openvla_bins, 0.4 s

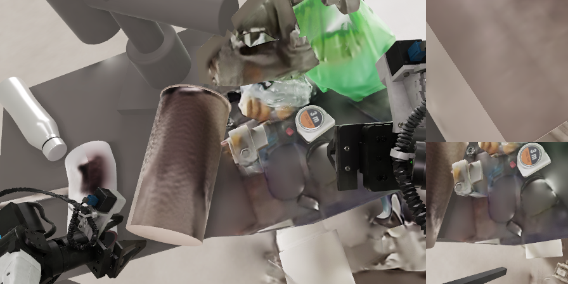R 188 7 546, -16 -7 98, 99 -8 15, 94. L -155 165 851, 70 -14 70, 66 52 -55, 71. Camera 846, -30 -45 -84

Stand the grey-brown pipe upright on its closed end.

128 128 128 128 128 128 255 136 138 148 127 127 128 194
